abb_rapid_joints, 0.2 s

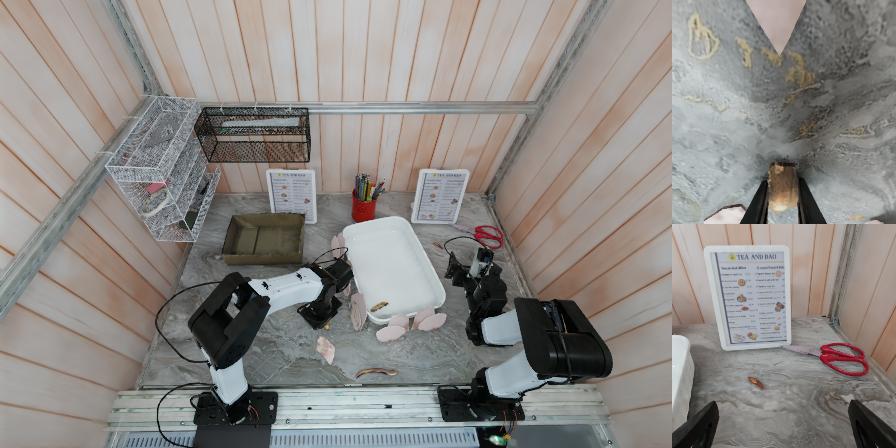R joints -4 90 11 71 5 1, 363 -344 120, 98 -16 -14, -16 -99 -1, 94. L joints -44 103 62 -49 0 -88, 220 94 15, -1 1 -100, 68 -73 -1, 21. Camera -110 52 879, 63 0 -78, -1 -100 -1
T_ROB_R: MoveAbsJ [-4.0,89.5,11.2,70.7,5.5,0.9], vmax, fine, tool0;
T_ROB_R: g_MoveTo 94.4;
T_ROB_L: MoveAbsJ [-43.8,103.1,61.6,-48.6,0.0,-87.7], vmax, fine, tool0;
T_ROB_L: g_MoveTo 20.9;

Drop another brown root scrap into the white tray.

T_ROB_L: MoveAbsJ [-44.5,99.9,68.4,-61.4,0.3,-88.0], vmax, fine, tool0;
T_ROB_L: g_MoveTo 0.0;
